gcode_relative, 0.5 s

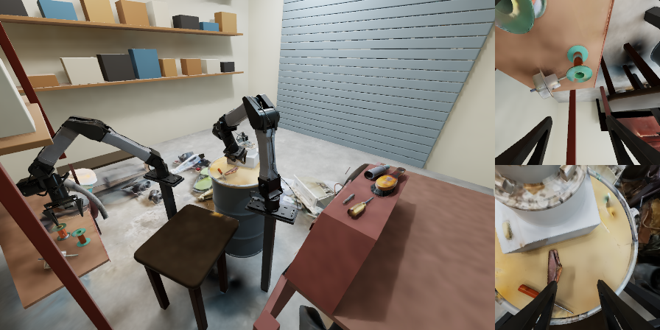R 210 -45 85, 42 -14 -90, -19 -98 6, 60. L -368 481 -31, -21 -46 -86, 90 -43 2, 80. Camera -638 -481 592, 79 36 -49, 42 -91 0

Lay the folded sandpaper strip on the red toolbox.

T1 G91 G1 X-1.5 Y25.1 Z-6.4 A0.0 B-0.2 C0.8 S61.3
T2 G91 G1 X0.0 Y0.0 Z0.0 A0.0 B0.0 C0.0 S80.7
